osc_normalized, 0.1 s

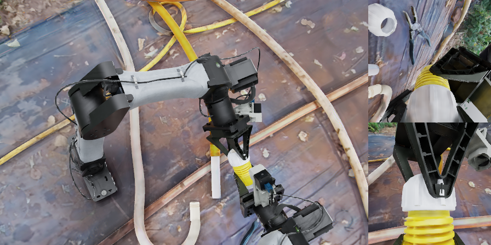R 338 -25 142, 2 94 -34, 100 -3 -2, 42. L 340 21 167, -3 -87 -50, 42 -46 78, 46. Camera 150 -75 1003, 13 25 -96, 89 -45 0

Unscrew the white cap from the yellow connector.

[0.000, 0.000, 0.003, 0.000, 0.000, 0.000, 1.00, -0.005, -0.002, 0.000, -0.016, -0.287, -0.160, 1.00]
